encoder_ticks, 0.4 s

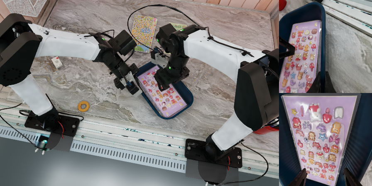R joints 40 96 68 -63 -7 -6, 209 -105 75, -9 8 -99, 71 -70 -12, 64. L joints -42 96 53 -27 41 94, 173 -2 61, -26 -66 -71, -66 66 -37, 8. Camera -145 -60 725, 42 8 -91, 18 -98 0
2500,3135,2820,1332,1972,1982,64,1567,3141,2648,1740,2518,3114,8

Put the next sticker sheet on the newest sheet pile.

2493,3164,2794,1372,1965,1977,64,1570,3142,2640,1768,2483,3094,0
